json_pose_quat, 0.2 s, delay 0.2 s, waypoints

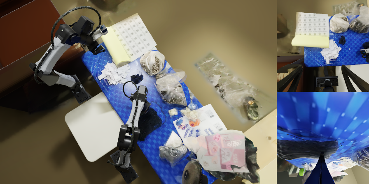R 313 -98 45, 12 -32 -94, 97 26 4, 0. L 282 350 314, 47 -1 -88, -3 -100 0, 93. Camera 185 -204 1256, 13 20 -97, 83 -56 0
{"right": {"position": [0.313, -0.098, 0.045], "rotation": [0.148, 0.603, 0.779, -0.090], "gripper": 0.000}, "left": {"position": [0.282, 0.350, 0.314], "rotation": [0.003, 0.970, -0.017, 0.243], "gripper": 0.093}}

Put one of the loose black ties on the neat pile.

{"right": {"position": [0.307, -0.096, 0.033], "rotation": [0.137, 0.603, 0.779, -0.102]}}
